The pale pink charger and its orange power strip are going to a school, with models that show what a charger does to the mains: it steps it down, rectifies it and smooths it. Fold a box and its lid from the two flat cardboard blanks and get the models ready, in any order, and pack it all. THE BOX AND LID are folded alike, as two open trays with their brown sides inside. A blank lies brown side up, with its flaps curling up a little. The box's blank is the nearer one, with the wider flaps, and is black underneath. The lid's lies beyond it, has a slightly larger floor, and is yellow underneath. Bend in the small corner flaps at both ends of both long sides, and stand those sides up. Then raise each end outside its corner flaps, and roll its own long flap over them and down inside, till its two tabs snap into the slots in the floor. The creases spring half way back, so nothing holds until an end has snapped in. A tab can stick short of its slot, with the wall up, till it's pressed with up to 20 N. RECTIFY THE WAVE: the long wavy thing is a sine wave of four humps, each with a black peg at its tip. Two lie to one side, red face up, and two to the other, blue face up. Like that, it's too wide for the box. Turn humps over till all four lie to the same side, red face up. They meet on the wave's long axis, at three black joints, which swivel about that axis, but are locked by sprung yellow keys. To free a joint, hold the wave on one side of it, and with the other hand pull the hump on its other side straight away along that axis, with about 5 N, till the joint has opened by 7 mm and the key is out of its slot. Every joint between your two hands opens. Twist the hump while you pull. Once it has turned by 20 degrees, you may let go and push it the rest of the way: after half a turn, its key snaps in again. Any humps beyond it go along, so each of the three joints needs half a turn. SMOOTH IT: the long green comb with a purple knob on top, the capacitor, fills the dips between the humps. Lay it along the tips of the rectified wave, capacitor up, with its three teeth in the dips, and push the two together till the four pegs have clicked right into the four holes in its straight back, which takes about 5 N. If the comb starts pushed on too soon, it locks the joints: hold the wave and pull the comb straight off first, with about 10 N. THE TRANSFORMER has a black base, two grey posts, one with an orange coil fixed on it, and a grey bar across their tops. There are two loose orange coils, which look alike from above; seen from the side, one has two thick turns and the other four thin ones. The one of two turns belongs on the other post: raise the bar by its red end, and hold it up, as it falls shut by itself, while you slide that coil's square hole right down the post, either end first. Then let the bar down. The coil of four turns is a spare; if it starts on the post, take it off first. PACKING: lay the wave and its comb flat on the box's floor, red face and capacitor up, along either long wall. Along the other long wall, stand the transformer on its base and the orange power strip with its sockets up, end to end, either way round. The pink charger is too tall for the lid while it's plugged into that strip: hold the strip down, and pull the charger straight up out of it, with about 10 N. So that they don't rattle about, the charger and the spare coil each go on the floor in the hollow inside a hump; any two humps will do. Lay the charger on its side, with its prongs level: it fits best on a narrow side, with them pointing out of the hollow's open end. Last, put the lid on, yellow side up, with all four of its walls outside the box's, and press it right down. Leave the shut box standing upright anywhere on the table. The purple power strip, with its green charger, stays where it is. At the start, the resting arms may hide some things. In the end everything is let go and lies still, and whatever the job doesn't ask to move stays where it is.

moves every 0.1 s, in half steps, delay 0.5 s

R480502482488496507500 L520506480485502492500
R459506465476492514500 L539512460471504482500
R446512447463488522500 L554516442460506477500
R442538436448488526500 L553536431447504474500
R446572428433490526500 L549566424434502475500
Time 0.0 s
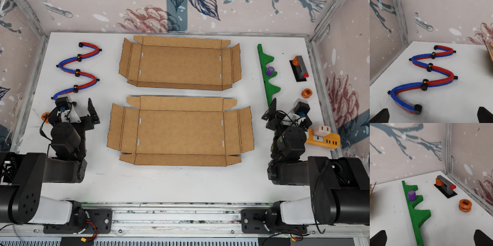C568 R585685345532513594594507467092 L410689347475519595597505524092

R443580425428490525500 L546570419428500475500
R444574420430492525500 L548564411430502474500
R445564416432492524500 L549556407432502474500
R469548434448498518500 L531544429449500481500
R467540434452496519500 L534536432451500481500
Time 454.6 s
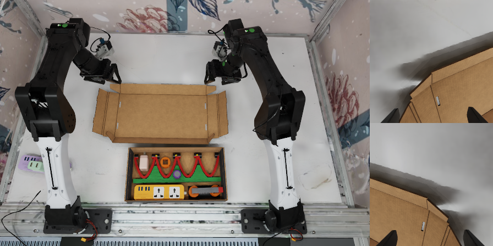C568 R527700373466594501593533517070 L435700372536593499591465478071

R481516501507494504500 L513522507
R479506501507494504500 L515520504
R478504496505494505500 L518514503504498499500
R482498497505494503500 L517506504
R485500496505494503500 L515500506504500499500
R486502497505494505500 L514504502
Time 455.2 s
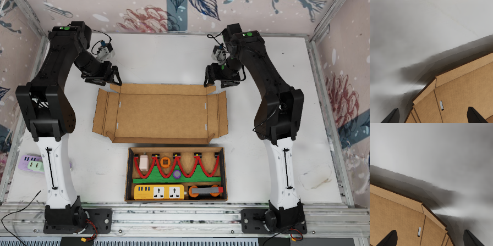C568 R527704372466594499593533517070 L435704373536593499591465478071

R487502495503494505500 L515508498
R486492497505494505500 L515508498
R486488497505494505493 L513504497500500500493
R486486497503494505493 L513498499502498499493
R486484497505494505486 L512496501502498499486
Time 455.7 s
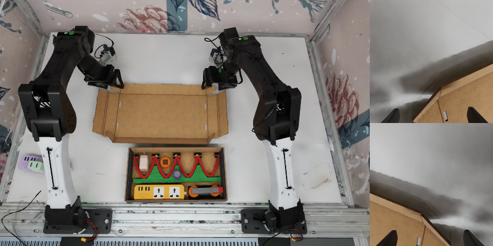C568 R525709372466594499593533517070 L435708373535594499591465478071

R486482497505494503486 L513496499500498498486
R486482497505494503486 L513494499500498498486
R489482495503492505486 L513494499500500498486
R491482496503492503486 L513494499500500498486
R490482498505494503486 L513494499500500498486
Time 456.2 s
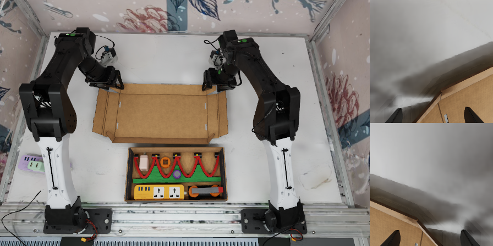C568 R525711372466594499593533516061 L436710372535594498591465478062

R490482499505494505486 L513494499500498498486
R490482499505494505486 L513494499500498498486
R490482498505492503486 L513494499500500498486
R490482498505494503487 L513494499502500499487
R492482498505494503490 L511494499502500499490
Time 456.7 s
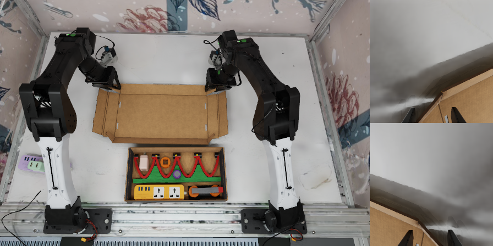C568 R524711371466594499593533516034 L436710372535594498591465478035

R494484499506494501493 L511496499502500500493
R499484498504494501495 L502496499501498502495
R500486498504494499500 L496500501503500505500
R504486499507490498500 L496500501504502507500
R504486499507488498500 L494500500504506507500
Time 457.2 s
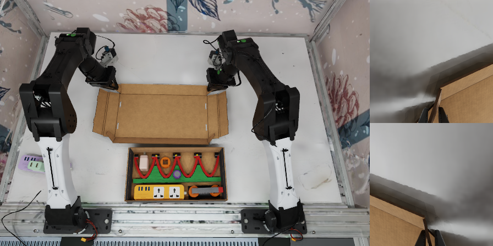C568 R524710371465594499592535517008 L437710372536593498591464478009

R504486499507488498500 L493500502504506507498
R504486499507488498498 L493500502504506507498
R502486499507488498498 L493500502504506507498
R504486499507488498498 L494500500504506507498
R504486499507488498498 L494500500504506507498
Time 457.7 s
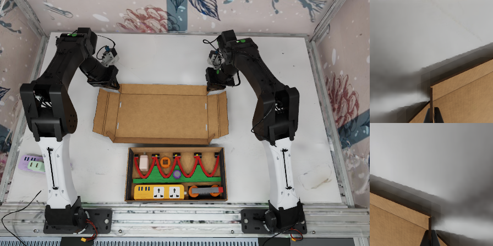C568 R523710371463593499592536514002 L438709372539592498590461482003

R504486499507488498498 L493500502504506507498
R502486499507488498498 L494500500504506507498
R502486499507488498498 L494500500504506507498
R504486499507488498498 L494500500504506507498
R504486499507488498498 L493500502504506507498
R502486499507488498498 L493500502504506507498
R502486499507488498498 L494500500504506507498
R502486499507488498498 L494500500504506507498
R502486499506488500498 L493500502504506507498
R502486499506488500528 L494500500504506507498
R502486499506488500528 L493500502504506507498
R502486499506492500519 L493500502504506507498
R500486500504496501500 L493500502505502505498
R498484500 L493500502503502505498
R498484500 L494502500
R498484500 L492502500
R507456496 L491500502
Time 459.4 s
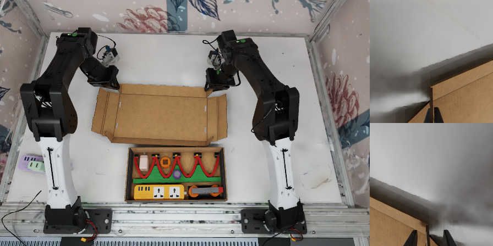C568 R523710371465594499592535519029 L438709372538592498590462480002

R517428490500500502500 L494502500
R515428491 L494502500
R514422502503498503500 L493502502
R517428504505498503500 L494500500
R501448502511486505500 L493498502518496509498
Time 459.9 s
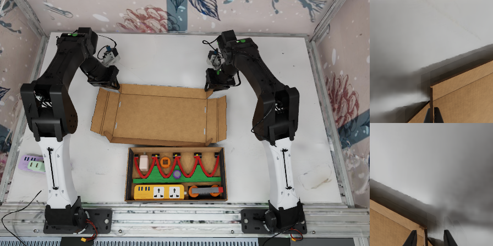C568 R523710371465594499592534520029 L438709372538592498590462479002

R484474498515472506500 L493496504534494511498
R469490494521462505500 L492496506546490514498
R461490498527456509500 L497494514552490513498
R451486500532452510505 L499490520556490514498
R446478509536450513505 L500488523559490513498
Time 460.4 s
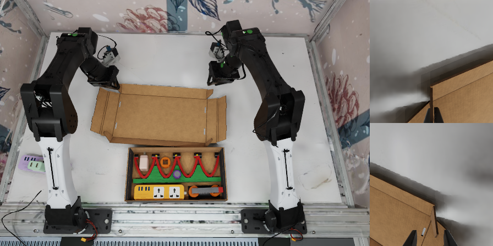C568 R525699372465594501591534523029 L438709372538592499590462478002

R446478511538450514500 L500486525559488511498
R445478513537450516500 L499484527562488510498
R444480510537450516500 L499482527562488510498
R442478510537450516500 L499480527562486508498
R440478507537450516505 L497476526564486508498
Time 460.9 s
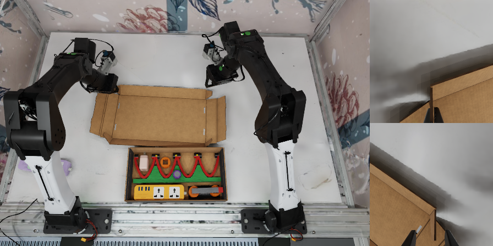C568 R522699370464593502583531546032 L438708369532592523593473475002

R443476506535450515505 L496472524564484506498
R445476504535450515500 L496486507554486506498
R446478503535450515500 L498500491542488505498
R447482499533450515500 L498500491528492503498
R445482498531450514500 L497498495516494502498
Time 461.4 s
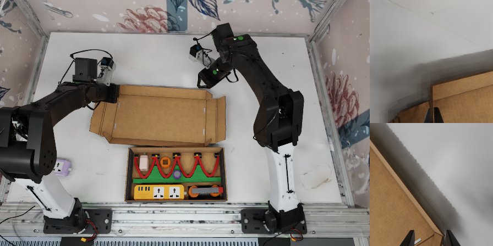C568 R514699371458591507563523574034 L438708368526582552596486474002

R444488500531450514505 L497498497508498502498
R445494498530450514505 L497498497506498501498
R446494501530454514500 L497498497
R450494502526458513500 L497498497
R456498503519466513500 L497498497
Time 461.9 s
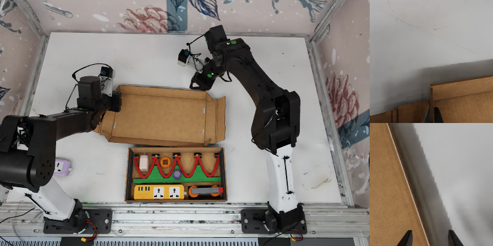C568 R507698371452587510538510592038 L439709367520566572597495478002

R462504503514474512500 L497498497
R464512503510480509500 L497498497
R468518502506484508500
R471526499502490507500
R478530498499494506500
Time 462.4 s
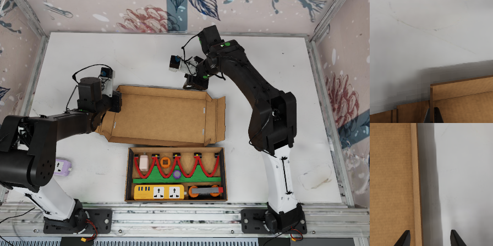C568 R500696370447584511511494599043 L439709367520565573597495478002

R482534497495498505500
R485536496493498504500
R485536494493498504500
R485536494493498504500
R485532492493498504500
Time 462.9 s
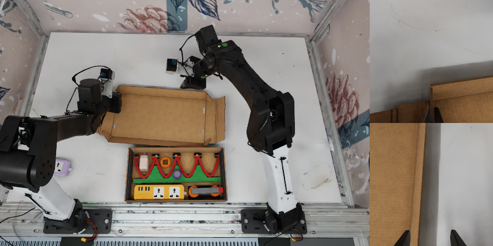C568 R497696371444582512501487599043 L438709367519564575598496479002

R485532492493498504500
R485532492491498504500
R485532492491500504500
R485530492493498504500
R485528492493498504500
